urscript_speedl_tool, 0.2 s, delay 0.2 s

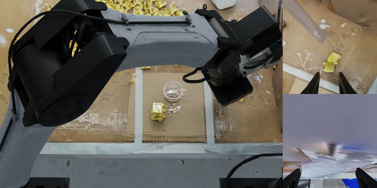R 530 480 216, 3 56 83, 100 -4 -1, 94. L 176 683 335, 30 95 12, 38 -1 -92, 34. Camera 721, -1 90 43, 100 1 0

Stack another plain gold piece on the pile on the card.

speedl(in_tool([0.000, 0.000, 0.000, 0.00, 0.00, 0.00]), a=5) # right
rq_move(0) # right
speedl(in_tool([-0.013, -0.009, 0.038, -0.03, 0.02, 0.12]), a=5) # left
rq_move(178) # left
